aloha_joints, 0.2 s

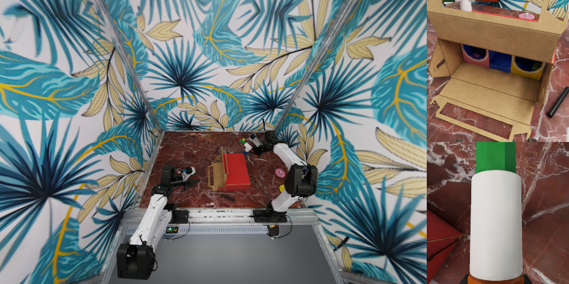R joints -1 97 77 -42 -19 -31, 412 -254 145, 42 33 -85, 58 -82 -3, 33. L joints -3 40 23 -21 59 33, 188 147 178, 35 -88 -34, -93 -37 2, 44. Camera -105 62 890, 63 -2 -78, -1 -100 2
[-0.057, 0.699, 0.399, -0.366, 1.030, 0.583, 0.48, -0.015, 1.699, 1.337, -0.737, -0.337, -0.539, 0.36]

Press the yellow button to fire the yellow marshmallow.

[-0.064, 0.686, 0.386, -0.340, 0.992, 0.572, 0.48, -0.030, 1.652, 1.261, -0.678, -0.294, -0.509, 0.00]
